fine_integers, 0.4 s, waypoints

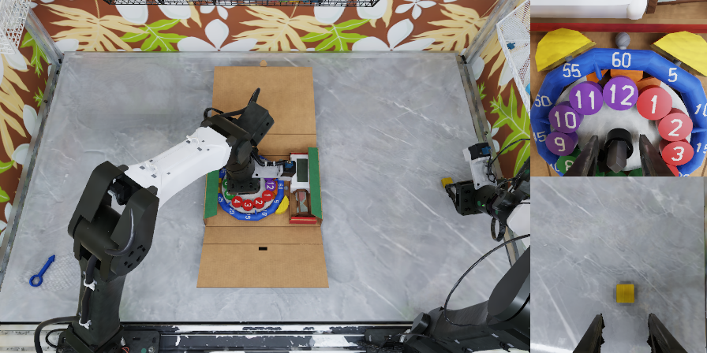R 332 -447 48, 61 10 -79, 17 -99 0, 42. L 349 27 32, 5 -17 -98, -100 0 -5, 33. Camera -4 -2 854, 41 -1 -91, -1 -100 0
33201,-44697,4827,-29108,-2421,-10027,4190,34925,2657,3161,21476,-21590,2357,3286

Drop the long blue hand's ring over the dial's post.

33219,-44696,4833,-29109,-2430,-10058,4229,34826,3040,5257,21595,-21636,2209,3166
